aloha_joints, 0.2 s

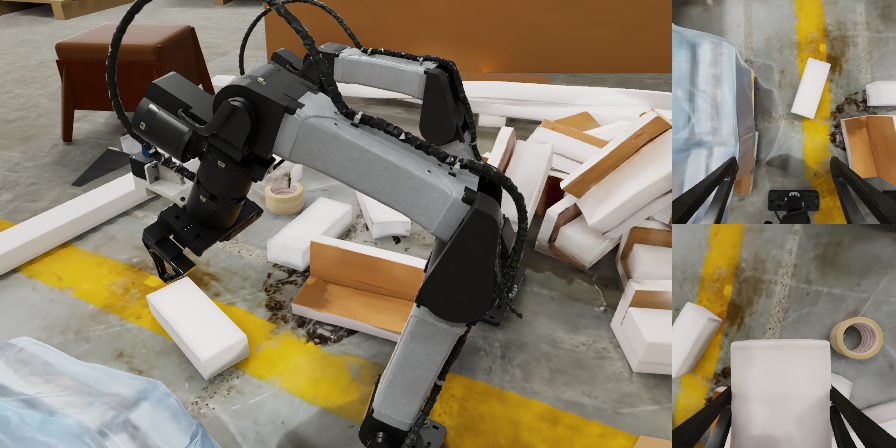R joints 5 119 122 -68 -11 -7, 488 -157 207, 40 23 -89, 28 -95 -12, 83. L joints 14 77 98 -83 7 11, 279 277 310, 49 -1 -87, 2 -100 2, 93. Camera -143 626 684, 44 -72 -54, -85 -52 0
[0.243, 1.347, 1.718, -1.445, 0.122, 0.186, 1.00, 0.085, 2.081, 2.135, -1.183, -0.197, -0.126, 0.89]

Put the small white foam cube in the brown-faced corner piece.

[0.243, 1.347, 1.718, -1.445, 0.122, 0.186, 1.00, 0.226, 2.004, 2.024, -1.109, -0.331, -0.386, 0.85]
